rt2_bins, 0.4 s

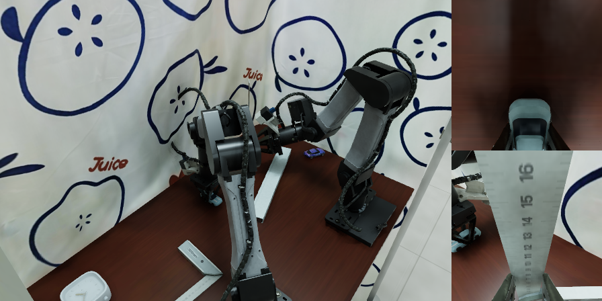R 331 -181 100, 71 62 -33, 65 -76 -2, 27. L 333 11 17, -2 1 -100, 0 -100 -1, 30. Camera -190 532 743, 53 -60 -60, -75 -66 0

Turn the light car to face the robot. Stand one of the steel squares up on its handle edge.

0 128 128 121 128 128 128 255 128 127 128 128 128 128 255
